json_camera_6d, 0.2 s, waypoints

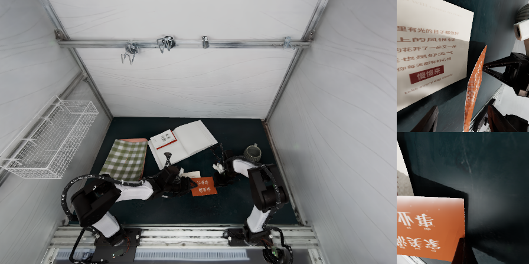R 97 297 921, -46 64 61, 86 16 48, 0. L -35 295 876, 74 27 62, 63 -60 -49, 61. Camera 915, 0 -63 -78
{"right": {"position": [0.097, 0.297, 0.921], "rotation": [-0.206, -0.749, 0.630, 0.864, 0.162, 0.476], "gripper": 0.000}, "left": {"position": [-0.035, 0.295, 0.876], "rotation": [-0.238, -0.751, 0.616, 0.630, -0.602, -0.490], "gripper": 0.061}}

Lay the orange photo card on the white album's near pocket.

{"right": {"position": [0.099, 0.304, 0.924], "rotation": [-0.214, -0.739, 0.639, 0.873, 0.148, 0.464], "gripper": 0.000}, "left": {"position": [-0.020, 0.287, 0.868], "rotation": [-0.219, -0.751, 0.623, 0.562, -0.619, -0.549], "gripper": 0.062}}
